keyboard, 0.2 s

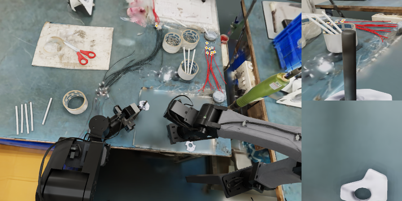R 188 692 155, -9 99 5, 98 8 20, 56. L 45 652 247, 79 5 61, 60 15 -78, 7. Camera 744, 12 91 39, 99 -13 0

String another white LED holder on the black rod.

R> f4 L> x7
